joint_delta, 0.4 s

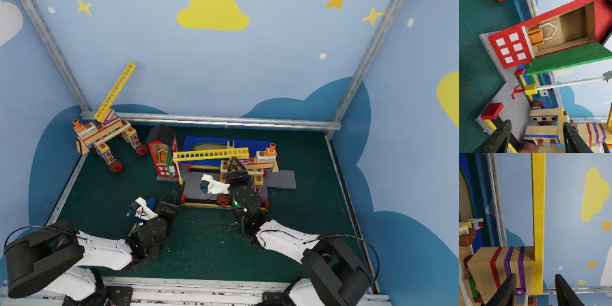R joints 43 82 36 47 33 -91, 368 -99 242, 99 15 1, -1 1 100, 39. L joints -55 86 18 55 -48 -84, 294 113 125, 98 -9 -16, 13 -29 95, 54. Camera -115 -76 901, 62 -1 -78, 3 -100 3

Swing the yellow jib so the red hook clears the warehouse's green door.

R505494502512494497501 L487609567662376448501
